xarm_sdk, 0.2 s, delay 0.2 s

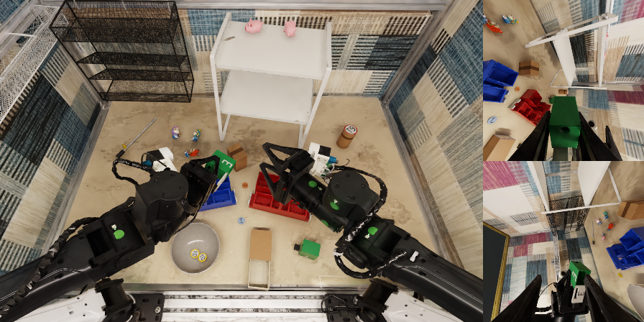R 276 -50 295, 74 67 -8, -14 4 -99, 62. L 274 70 267, 84 -41 -35, 21 -35 91, 34. Camera -2 0 744, 52 1 -86, 0 -100 -1
right.set_servo_cartesian([275.6, -50.3, 295.3, -94.5, 7.3, -48.2])
right.set_gripper_position(562)
left.set_servo_cartesian([273.8, 70.2, 266.6, 111.1, -11.9, 59.8])
left.set_gripper_position(307)

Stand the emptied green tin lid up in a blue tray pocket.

right.set_servo_cartesian([275.6, -50.2, 297.0, -94.1, 6.8, -48.1])
right.set_gripper_position(563)
left.set_servo_cartesian([318.5, 24.4, 289.5, 100.0, 1.3, 57.7])
left.set_gripper_position(204)
